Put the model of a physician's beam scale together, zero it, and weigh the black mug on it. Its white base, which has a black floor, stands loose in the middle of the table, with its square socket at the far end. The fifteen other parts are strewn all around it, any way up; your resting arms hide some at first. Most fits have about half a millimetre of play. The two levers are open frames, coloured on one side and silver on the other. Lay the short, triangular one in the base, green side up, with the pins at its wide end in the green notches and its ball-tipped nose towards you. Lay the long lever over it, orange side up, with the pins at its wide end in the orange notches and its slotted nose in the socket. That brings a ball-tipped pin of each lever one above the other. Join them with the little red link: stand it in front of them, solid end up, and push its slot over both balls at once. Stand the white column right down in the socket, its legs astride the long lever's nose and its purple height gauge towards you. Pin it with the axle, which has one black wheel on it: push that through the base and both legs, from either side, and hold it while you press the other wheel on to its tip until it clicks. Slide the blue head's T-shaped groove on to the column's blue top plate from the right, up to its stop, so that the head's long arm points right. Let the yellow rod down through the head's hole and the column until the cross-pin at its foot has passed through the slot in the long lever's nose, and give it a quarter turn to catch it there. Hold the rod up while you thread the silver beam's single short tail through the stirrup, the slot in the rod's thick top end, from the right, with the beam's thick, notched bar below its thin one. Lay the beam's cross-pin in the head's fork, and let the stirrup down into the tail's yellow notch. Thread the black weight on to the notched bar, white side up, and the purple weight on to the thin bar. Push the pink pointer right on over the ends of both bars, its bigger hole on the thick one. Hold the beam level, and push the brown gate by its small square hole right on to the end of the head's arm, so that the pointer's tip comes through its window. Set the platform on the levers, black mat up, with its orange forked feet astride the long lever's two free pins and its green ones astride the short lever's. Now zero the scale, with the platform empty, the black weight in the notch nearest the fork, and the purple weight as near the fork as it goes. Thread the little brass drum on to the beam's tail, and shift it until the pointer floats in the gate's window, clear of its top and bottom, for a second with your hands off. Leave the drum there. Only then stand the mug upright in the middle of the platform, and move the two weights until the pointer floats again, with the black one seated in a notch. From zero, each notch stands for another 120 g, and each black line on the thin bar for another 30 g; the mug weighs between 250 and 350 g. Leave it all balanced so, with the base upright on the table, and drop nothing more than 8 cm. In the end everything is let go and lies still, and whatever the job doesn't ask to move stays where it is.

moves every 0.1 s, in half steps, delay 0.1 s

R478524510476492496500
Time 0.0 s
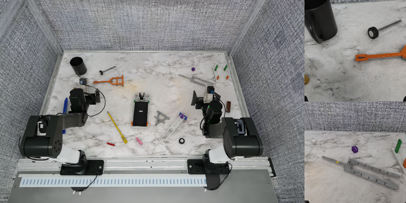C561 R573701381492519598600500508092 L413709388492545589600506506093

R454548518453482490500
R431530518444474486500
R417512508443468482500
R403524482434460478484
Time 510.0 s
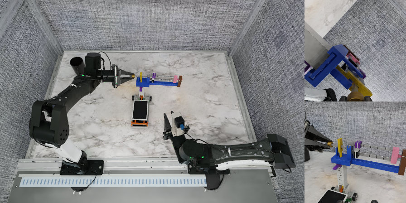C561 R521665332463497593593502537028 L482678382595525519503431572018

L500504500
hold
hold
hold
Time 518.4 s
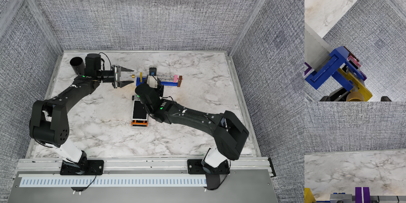C561 R505667380498520598600503501028 L482678382595524520502431573050

R496498500
R494500499
R496502498
R497502499
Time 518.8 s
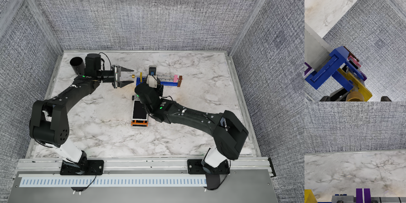C561 R504666380498520598600503501028 L482678382595524520502431573050

R497502499
hold
R499502498
R499502498
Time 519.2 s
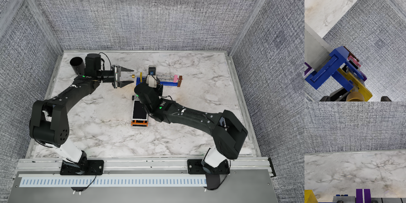C561 R504666381498520598600503501028 L482678382595524520502431573050

R497502499
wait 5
R499500498
R498500497
hold
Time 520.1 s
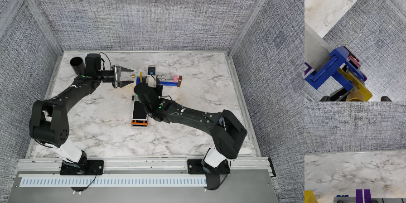C561 R504666381499520598600503501028 L482678382595524520502431573050

hold
hold
hold
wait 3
R500500500
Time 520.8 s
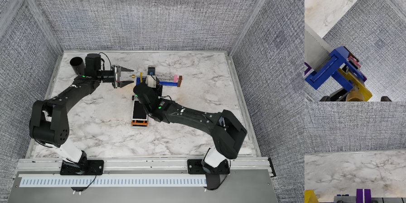C561 R504666380499520598600503500028 L482678382595524520502431573050

R503502501
R503502501
R504500500
R506502498
R509502499
R511500491499502498500
R514500481
R517504463496504498500
R518506450493504497500
R528504437487506509505
R540500433480512517505
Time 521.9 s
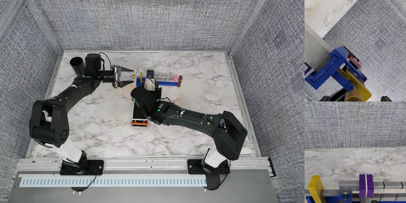C561 R502668375498523597600502501029 L482678382595524520502431573050

R561492447470524534505
R571482459462532548500
R581482467454540558500
R589494464446542564500
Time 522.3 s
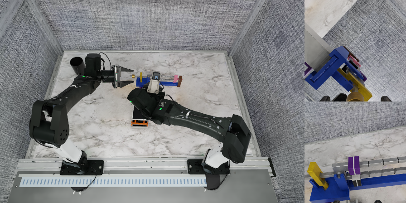C561 R506665369501536593598520492034 L482678382595524520502431573050

R594504461440544565505
R592510455435542566505
R588508448434540567500
R580504446435538568500
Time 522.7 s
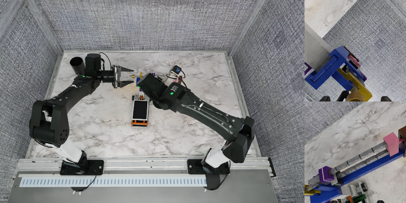C561 R518662368503559581581545464038 L482678382595524520502431573050

R572500449436536570500
R562496453436534570500
R554492465437534572500
R544488472437532572500
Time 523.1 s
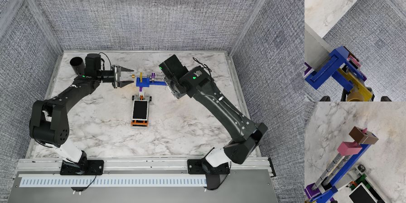C561 R531660366494579561551555434038 L482678382595524520502431573050

R534490490437532572500
R524496504437530572500
R514504517439528568500
R508502523445526566500
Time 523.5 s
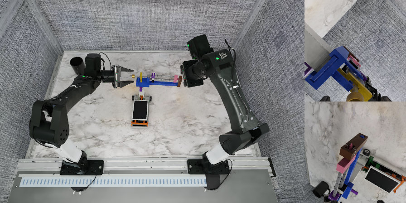C561 R541657371476587544514548413038 L482678382595524520502431573050

R490508521454522558500
R478512517460518552500
R468520513465514542496
R469522518469512537500
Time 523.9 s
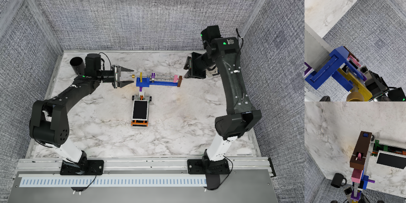C561 R542659378459586531491530405038 L482678382595524520502431573050

R479516509479508526500
R491506501486506516500
R497496495495504510500
R500496493495502508500
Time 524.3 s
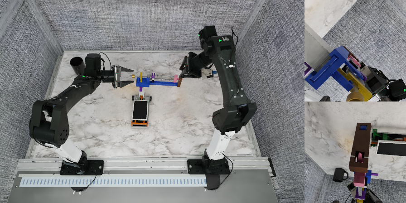C561 R539663380451584524484519403035 L482678382595524520502431573050

R501496494497500507500
R502496492497500507500
R503498493
R501500494
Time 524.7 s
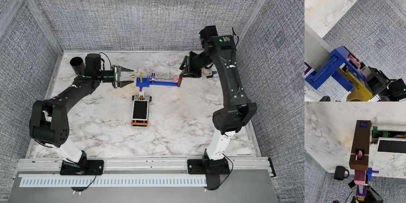C561 R539662380450583524483518403035 L482678382595524520502431573050

R500500493
R500500493
R501498494
R501496497
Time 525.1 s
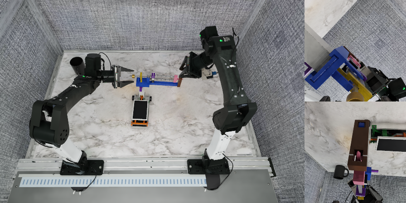C561 R539663380449583523483517403035 L482678382595524520502431573050

R502494499
R502494499
R502494499
R502496499
hold
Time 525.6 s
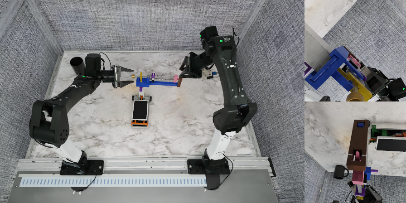C561 R539663380449582524483517403035 L482678382595524520502431573050

hold
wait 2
L488500493498502501500
L475500487496504500500
L452494488499502503500
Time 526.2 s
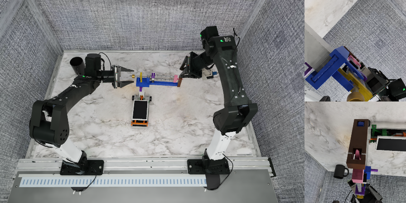C561 R539662380448582524483517403035 L481679381595525519503432573050

L431486492505498504500
L415490519521490515500
L413498539533486526500
L415518567547482543500
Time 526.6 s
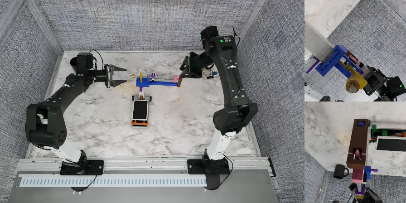C561 R539662380448582524483517403035 L472677383593527524503428569050

L412536588556476557500
L400554600556476569500
L390570607552474576500
L376574604545476585500
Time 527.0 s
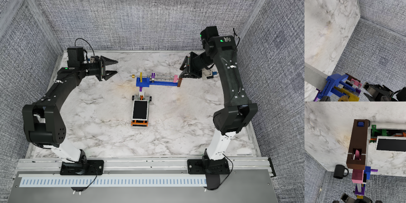C561 R539662380448582524483517403035 L459676396582538543517412545050

L368570597543480589500
L357564588537484595500
L350564580532486598500
L342564569526488602500
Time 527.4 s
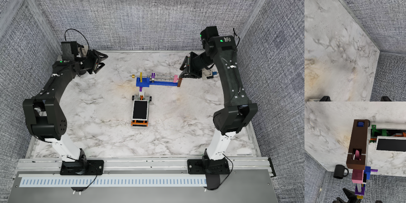C561 R539662380448582524483517403035 L440680412558553562548416526050

L336562563519490607500
L333574555512494607520
L329584549507494607520
L335608533496496600533
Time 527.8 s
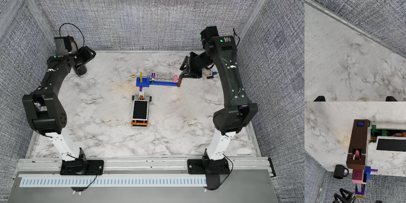C561 R539662380448582524483517403035 L417683422526564573581445519064

L343622525490496595523
L367614515488498577512
L391604504485498562500
L424576497488498541500
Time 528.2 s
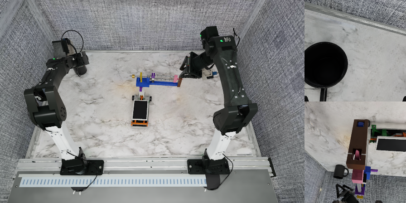C561 R539662380448582524483517403035 L397694426498570571596482519092

L451552498491498527500
L470538498494498516500
L476538496494496509500
L481540496492496505500
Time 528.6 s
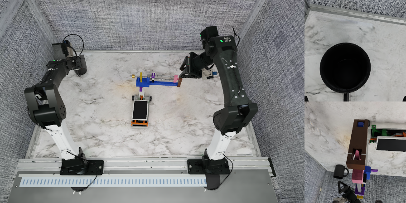C561 R539662380448582524483517403035 L392697426490570571598495519092

L481540496493496504500
L484540494492496503500
L487530494494496502500
L491512497
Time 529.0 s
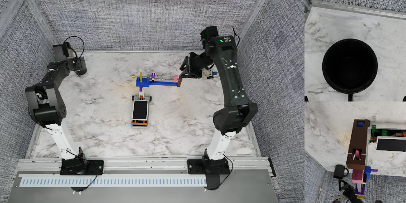C561 R539662380448582524483517403035 L391701425488572569598497520092

hold
L500496500
L503496501
L503496501
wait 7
L496514517
L493530533503500501500
L491530534
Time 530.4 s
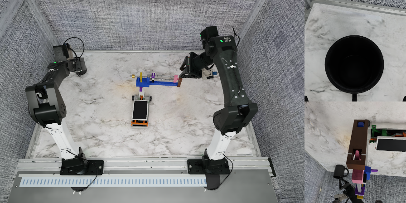C561 R539662380449582524483517403035 L390702426487572568598498521092

L491532537
L491522537
L491504534507500500500
L492502531
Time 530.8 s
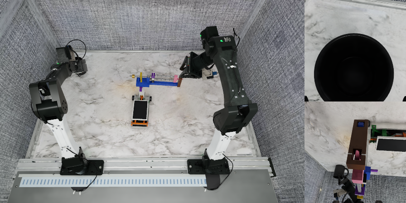C561 R539662380449582524483517403035 L389709429487573567598498521092

L491506527
L493504526
L493502519
L494500513
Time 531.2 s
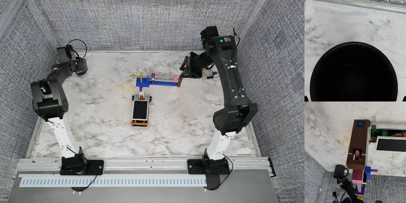C561 R539662380449582524483517403035 L388711431487573568598498521092

L494496513
L496496512
L496496512
L494502516
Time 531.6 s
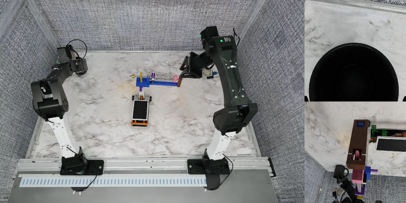C561 R539662380449582524483517403035 L388711432487572568598498521092

L495508518
L494512516
L496514512
L496514512
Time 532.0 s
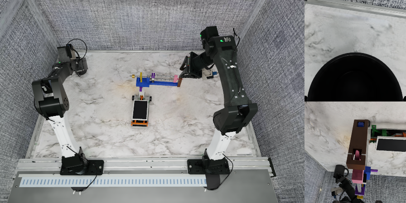C561 R539662380449582524483517403035 L388712435487572569598498521092

L496512512
L497510509
L499506506
L498502504
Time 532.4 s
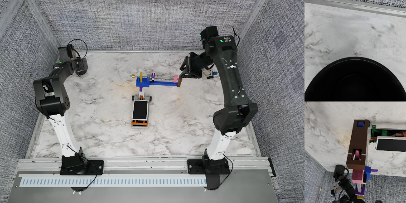C561 R539662380449582524483517403035 L387714436487572568598498521092

hold
hold
hold
hold
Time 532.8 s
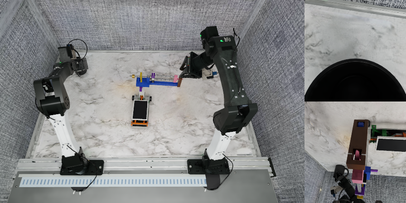C561 R539662380449582524483517403035 L387714436487571569598498521092

hold
hold
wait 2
L502500499498500501460
L502500499498500501460
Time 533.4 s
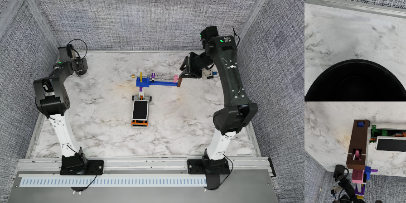C561 R539662380449582524483517403035 L387714437487571569598498521084

L502500499498500501460
L502500499498500501460
L502500499498500501460
hold
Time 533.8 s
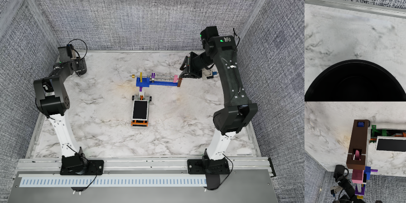C561 R539662380449582524483517403035 L387714437487572569598498521077

hold
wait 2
L505476492497500499490
L509452485494502499490
L519422478497506499490
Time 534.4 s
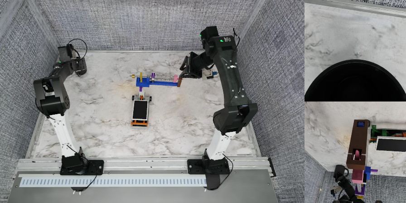C561 R539662380449582524483517403035 L387714436487573567598498521077

L529392474503512501490
L543382460507520500490
L555372453513526501490
L568370451519532500490
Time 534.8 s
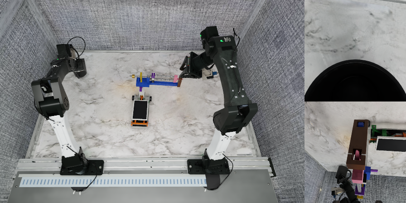C561 R539662380449582524483517403035 L389710431490578561598498518077

L558392468519526500490
L561410465519528500490
L564420459516528499490
L571422444514532500490
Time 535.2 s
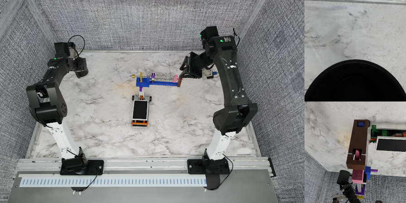C561 R539662380449582524483517403035 L396702424498578563600498507077

L558416465519528500490
L560408468522528500490
L563410462521530499490
L572416446518534498490
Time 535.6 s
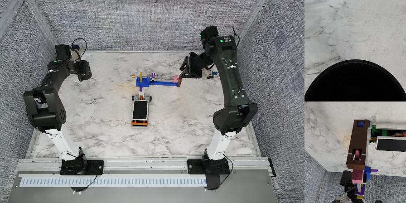C561 R539662380449582524483517403035 L404697417505578562600497496077

L561424458518528498490
L563426457518528498490
L565430453518530498490
L574432438517534496490
